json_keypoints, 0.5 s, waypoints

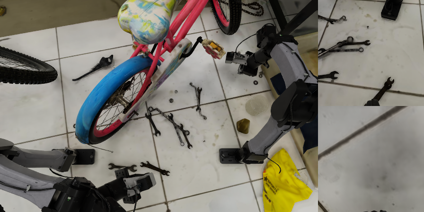R 397 -399 79, 0 13 -99, 95 -31 -4, 12. L -47 38 243, 27 -73 -63, -94 -33 -1, 0. Camera 51 1 874, 21 -1 -98, 0 -100 1
{"right": {"points": [397.2, -414.7, 198.0, 382.0, -394.4, 79.6, 412.4, -404.4, 78.3]}, "left": {"points": [-79.2, 125.3, 319.4, -56.8, 34.7, 243.3, -38.0, 41.4, 243.6]}}

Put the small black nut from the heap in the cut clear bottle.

{"right": {"points": [253.9, -480.6, 220.1, 246.6, -473.2, 100.2, 261.2, -486.9, 100.1]}, "left": {"points": [-79.2, 125.4, 319.3, -56.8, 34.8, 243.2, -38.0, 41.5, 243.4]}}
